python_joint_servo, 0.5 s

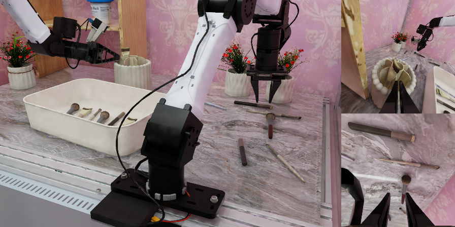R joints -11 132 115 -71 1 -22, 446 -399 67, 1 -4 -100, 19 -98 4, 31. L joints -8 119 61 42 55 -4, 468 95 132, 42 -90 -16, -84 -44 30, 4. Camera -438 -509 378, 84 38 -39, 41 -91 0
right.servo_j([-0.199, 2.299, 2.001, -1.239, 0.015, -0.391])
right.gripper.move(0.031)
left.servo_j([-0.145, 2.083, 1.073, 0.731, 0.967, -0.064])
left.gripper.move(0.004)

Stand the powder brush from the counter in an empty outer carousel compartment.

right.servo_j([-0.252, 2.376, 2.048, -1.306, 0.019, -0.417])
right.gripper.move(0.030)
left.servo_j([-0.144, 2.096, 1.073, 0.680, 0.967, -0.059])
left.gripper.move(0.005)
